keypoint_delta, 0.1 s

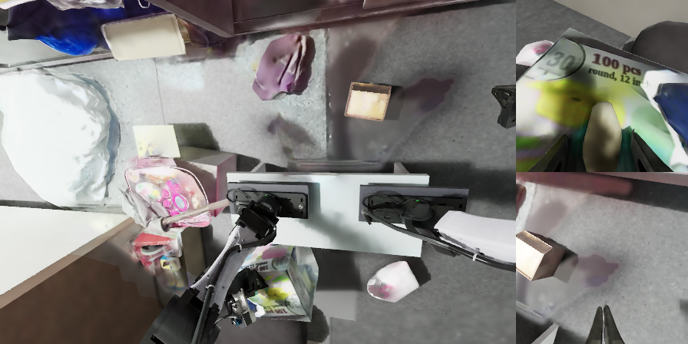R 342 737 0, -36 87 35, 90 23 37, 0. L -188 657 -590, 56 60 -57, -73 4 -68, 57. Camera 958, -26 92 -29, 96 28 0

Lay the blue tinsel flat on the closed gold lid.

R500500500496499499504501502 L494448476491500496495511505
